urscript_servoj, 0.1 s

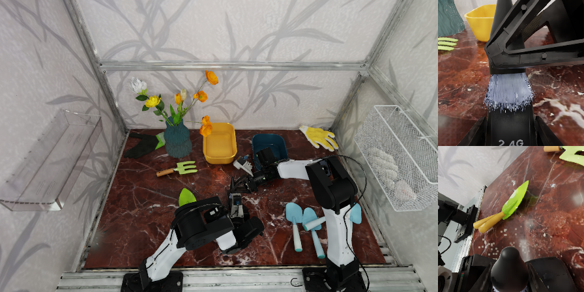R joints 27 124 74 -15 -68 -19, 328 13 79, -23 91 -34, 76 -5 -65, 35. L joints -67 124 44 37 -62 -39, 287 14 22, 95 4 -31, 4 -100 0, 51. Camera -155 98 900, 66 -3 -75, -2 -100 1
servoj([0.4782, 2.1597, 1.2891, -0.2576, -1.1869, -0.3353]) # right
rq_move(157) # right
servoj([-1.1660, 2.1582, 0.7615, 0.6525, -1.0898, -0.6793]) # left
rq_move(113) # left

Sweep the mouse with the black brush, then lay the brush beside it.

servoj([0.4818, 2.1627, 1.2507, -0.2071, -1.0403, -0.3303]) # right
rq_move(255) # right
servoj([-1.1663, 2.1598, 0.7607, 0.6422, -1.0803, -0.6724]) # left
rq_move(226) # left
